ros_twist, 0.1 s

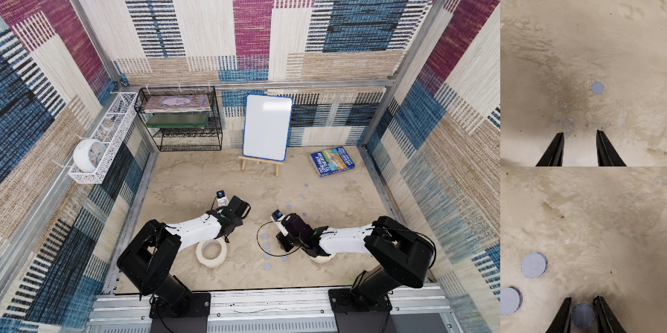R 239 -63 14, 45 37 -81, 63 -78 -1, 20. L 306 148 53, 56 5 -82, 24 -97 10, 33. Camera -120 55 908, 63 0 -78, -3 -100 -2

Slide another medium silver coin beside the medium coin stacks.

right_twist: {linear: {x: 0.035, y: 0.028, z: 0.137}, angular: {x: 0.39, y: -0.39, z: -0.02}}
right_gripper: {position: 0.036}
left_twist: {linear: {x: 0.000, y: 0.000, z: 0.000}, angular: {x: 0.00, y: 0.00, z: 0.00}}
left_gripper: {position: 0.033}
